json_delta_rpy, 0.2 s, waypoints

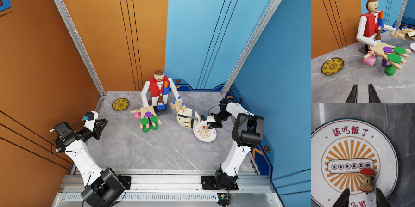R 357 -329 54, 0 35 -94, 100 -2 -1, 38. L 251 338 289, 80 -54 -25, -57 -82 -4, 17. Camera -123 55 885, 64 1 -77, 0 -100 -1

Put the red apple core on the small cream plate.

{"right": {"position": {"x": 7.7, "y": 1.9, "z": -15.6}, "rotation": {"roll": -0.5, "pitch": -1.1, "yaw": -0.5}}, "left": {"position": {"x": -0.8, "y": 0.1, "z": -3.1}, "rotation": {"roll": -2.0, "pitch": 0.7, "yaw": 0.0}, "grip": 0.17}}
